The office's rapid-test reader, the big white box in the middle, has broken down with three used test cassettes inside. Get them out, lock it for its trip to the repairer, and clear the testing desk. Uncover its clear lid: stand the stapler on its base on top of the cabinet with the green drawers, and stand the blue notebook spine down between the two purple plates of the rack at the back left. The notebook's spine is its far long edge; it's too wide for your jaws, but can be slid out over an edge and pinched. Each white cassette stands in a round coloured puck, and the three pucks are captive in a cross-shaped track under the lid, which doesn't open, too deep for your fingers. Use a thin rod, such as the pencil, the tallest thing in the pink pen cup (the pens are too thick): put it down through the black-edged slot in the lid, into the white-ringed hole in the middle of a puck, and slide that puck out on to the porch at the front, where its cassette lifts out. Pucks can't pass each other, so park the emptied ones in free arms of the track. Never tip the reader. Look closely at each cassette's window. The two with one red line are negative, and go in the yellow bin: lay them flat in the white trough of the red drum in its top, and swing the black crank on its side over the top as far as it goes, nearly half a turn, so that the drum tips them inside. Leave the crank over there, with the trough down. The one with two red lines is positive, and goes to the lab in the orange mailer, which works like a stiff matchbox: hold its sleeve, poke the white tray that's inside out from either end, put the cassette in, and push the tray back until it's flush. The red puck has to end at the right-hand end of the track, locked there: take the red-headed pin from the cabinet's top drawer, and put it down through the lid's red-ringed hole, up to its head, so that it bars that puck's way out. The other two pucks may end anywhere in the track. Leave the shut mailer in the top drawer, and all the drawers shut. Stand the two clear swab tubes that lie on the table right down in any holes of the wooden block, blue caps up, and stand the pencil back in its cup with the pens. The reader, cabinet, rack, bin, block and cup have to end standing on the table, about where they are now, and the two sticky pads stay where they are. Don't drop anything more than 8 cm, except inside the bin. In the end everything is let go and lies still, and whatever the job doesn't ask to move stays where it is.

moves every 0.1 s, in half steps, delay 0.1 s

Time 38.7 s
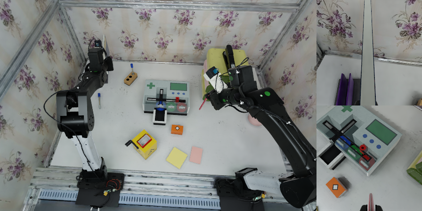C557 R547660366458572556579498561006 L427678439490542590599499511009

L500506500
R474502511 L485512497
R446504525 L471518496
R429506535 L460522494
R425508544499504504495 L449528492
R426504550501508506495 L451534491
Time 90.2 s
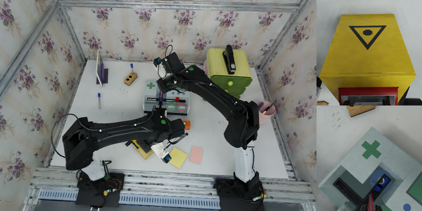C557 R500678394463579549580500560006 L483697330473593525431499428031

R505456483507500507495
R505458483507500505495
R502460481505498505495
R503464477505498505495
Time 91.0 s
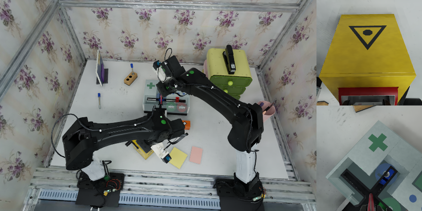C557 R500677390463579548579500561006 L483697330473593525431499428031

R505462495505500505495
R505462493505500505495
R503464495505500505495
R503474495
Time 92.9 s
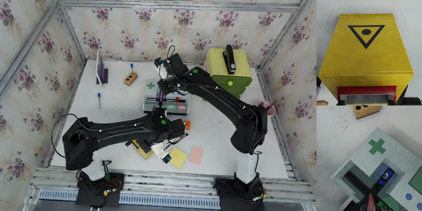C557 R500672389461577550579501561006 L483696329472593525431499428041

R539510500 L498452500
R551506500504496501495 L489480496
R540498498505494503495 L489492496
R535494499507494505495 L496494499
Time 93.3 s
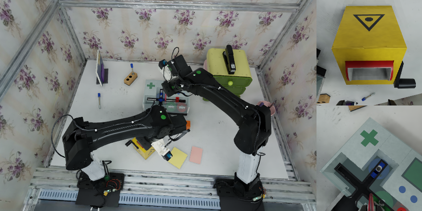C557 R507675389463579549580500560006 L483689329472593525431499427041

R526498499505494505495 L500494500
R524504497505494503495 L500494502
R524506499505496503495 L502494502
R518506500505496503495 L502494502
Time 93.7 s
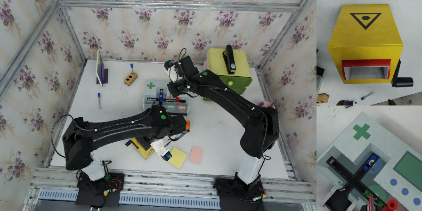C557 R511676389463578550580501560006 L483689329472593525431498427041

R514506497505496503495 L502494502
R508506500502496502495 L502496502
R508508500
R506506499
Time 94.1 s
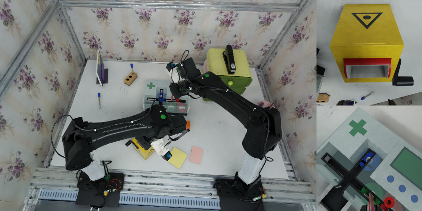C557 R513678388463578550580501559006 L483689329472593525431499427041

R506512499
R504514499500496500495
R504510499
R504506499
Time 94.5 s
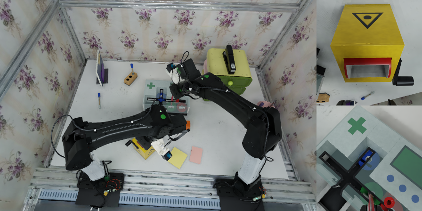C557 R514679389463579549580501559006 L483689329472593525431499427041

R504506499
R504506499
R504506499
R504504499
hold
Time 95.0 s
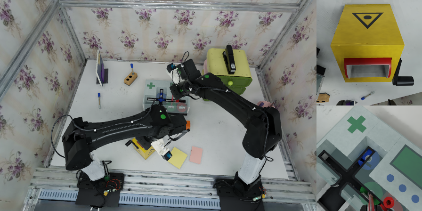C557 R514680389463579549580501560006 L483689329472593525431499427040

R500496498
R498494498
R498494498
R500496500
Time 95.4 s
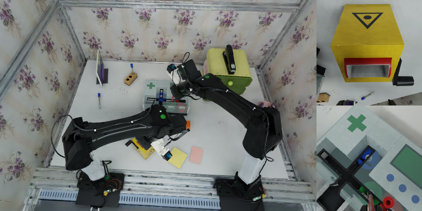C557 R514680389462579549579501561006 L483689329472593525431499427040

R500498500
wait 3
R496508501
R492518502498500498495
R491526504495500497495
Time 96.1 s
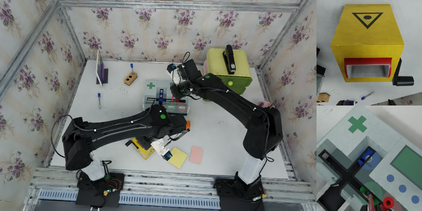C557 R514680389462578549579501561006 L483689329472593525431499427040

R491536506493500495495
R491536508493502495495
R489538506493502495495
R475534507493502495495
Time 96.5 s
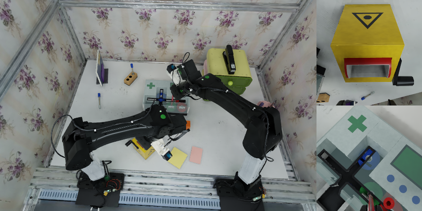C557 R514681389462579548579501561006 L483689329472593525431499427040

R459528508495504495495
R447524509495504495495
R442520508495504495495
R450522506495506495495
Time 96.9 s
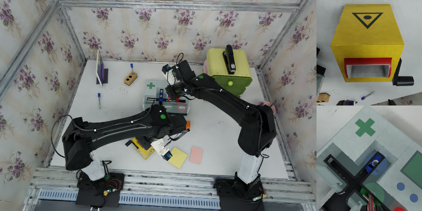C557 R508682389461579548578501562006 L483689329472593525431499427040

R455524507495506495495
R460526506494506493495
R467526507494506493495
R482522504495506495495
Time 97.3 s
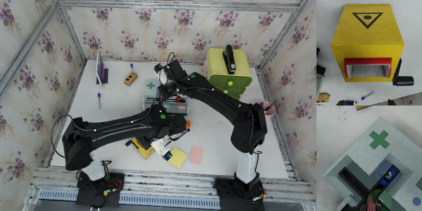C557 R500681390460578548578501563006 L483689329472593525431499427040

R498520498497506495495
R505520493497506495495
R505520487497508495495
R505518487497506495495
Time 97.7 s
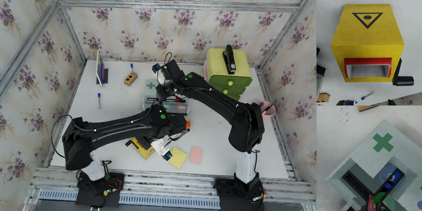C557 R498682389460579547578501563006 L483689329472593525431499427040

R503508485499506496495
R501500484
R500498480502504500495
R498498482
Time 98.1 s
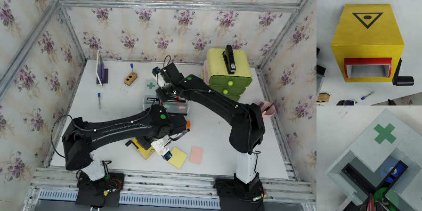C557 R499684387462580546578501563006 L483689329472593525431499427040

R500498490
R500498498504506499495
R500498502504506499495
R500498502504504497495
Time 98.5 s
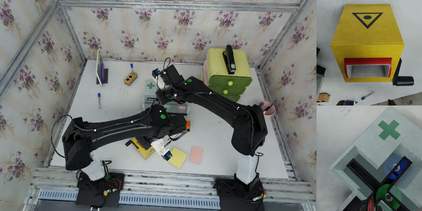C557 R499684385462580546578501563006 L483689329472593525431499427040

hold
hold
hold
hold
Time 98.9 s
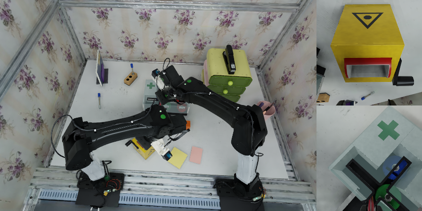C557 R498684385463580547578500562006 L483689329472593525431499427040

hold
hold
hold
hold
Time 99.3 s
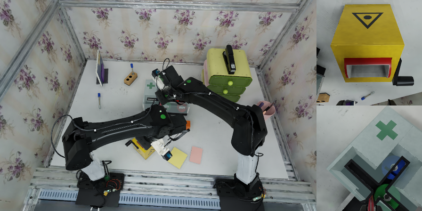C557 R499684385463580548579499562006 L483689329472593525431499427040

hold
R504486497498500502495
R511474496499502504495
R513460493
R514452491501500504495
R510454490
R508460490
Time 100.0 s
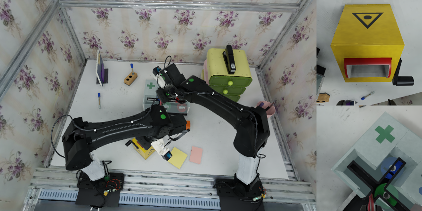C557 R499679384462578550579500561006 L483689329472593525431499427040

R507474503
R506484511
R506494517
R506508519495498497495
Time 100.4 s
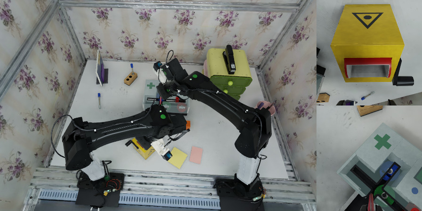C557 R500671384461576552579500561006 L483689329472593525431499427040

R502522520493498497495
R500534520491496496495
R498532523493496495495
R498528521493496495495
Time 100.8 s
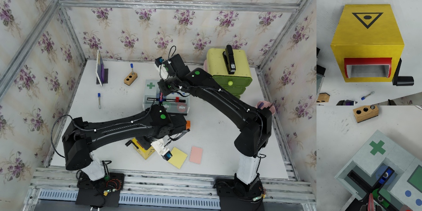C557 R500668387460575553580500559006 L483689329472593525431499427040

R496530513493496495495
R496532509493494493495
R497536507491494494495
R497536505491494494495
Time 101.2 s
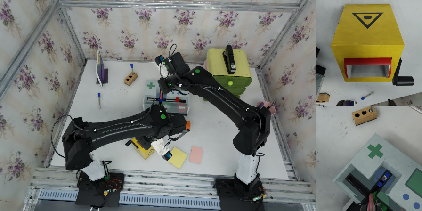C557 R500667389460574554581500559006 L483689329472593525431499427040

R499536504491496494495
R499536504493496493495
R499532504493496495495
R500520502495496497495
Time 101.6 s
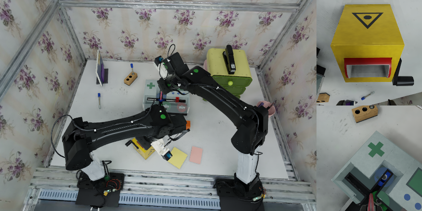C557 R500670389461576552580500560006 L483689329472593525431499427040

R500508500
hold
hold
hold
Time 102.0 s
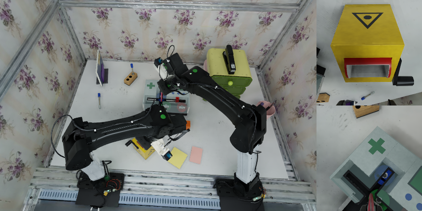C557 R500672389461578550579500561006 L483689329472593525431499427040

R506502501502500502495
R513506504505500503495
R523514502
R530510498505500503495
R522484498509500506495
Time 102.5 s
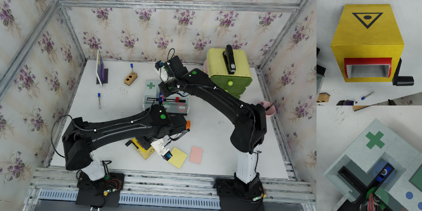C557 R503678389463580548579500561006 L483689329472593525431499427040

R515472495510500508495
R511472494510500508495
R511478496507500507495
R512488498505500505495
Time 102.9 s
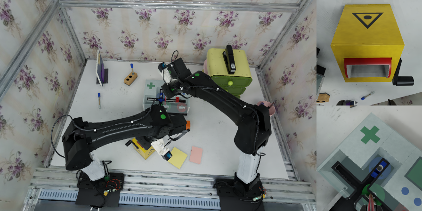C557 R505679389463579549579500561006 L483689329472593525431499427040

R509490496505500503495
R507490496505500503495
R505490497
R505492497505500503495
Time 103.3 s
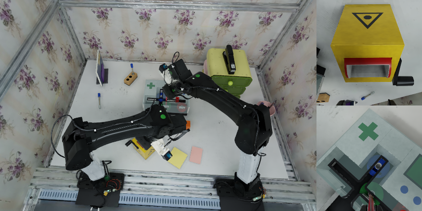C557 R506681389463579548579500561006 L483689329472593525431499427040

R505490497
R504486497
R503482495
R503482495
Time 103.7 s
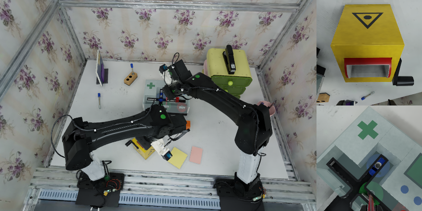C557 R506682389463580548579500561006 L483689329472593525431499427040

R504482497
R503482495
R504482497
R502484498
R502490498
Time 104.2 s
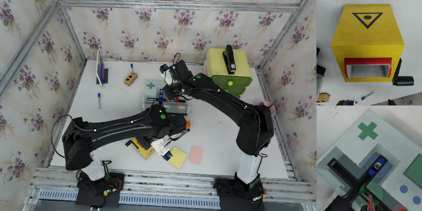C557 R507681389462578549579500561006 L483689329472593525431499427040

hold
hold
R498504500
hold
